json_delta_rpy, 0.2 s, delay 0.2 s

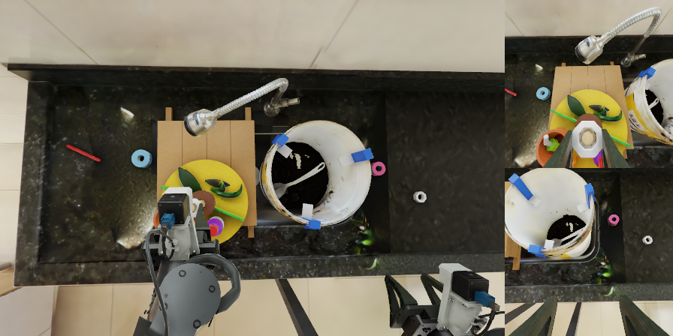R 288 -321 260, 57 -1 -82, -1 -100 0, 68. L 422 66 278, 72 0 -69, 0 -100 0, 30. Camera 459 -10 692, 8 -7 -99, -1 -100 6

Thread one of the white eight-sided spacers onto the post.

{"right": {"grip": 0.73}, "left": {"position": {"x": -0.1, "y": 0.0, "z": -0.5}, "rotation": {"roll": 0.0, "pitch": -0.5, "yaw": 0.0}, "grip": 0.45}}
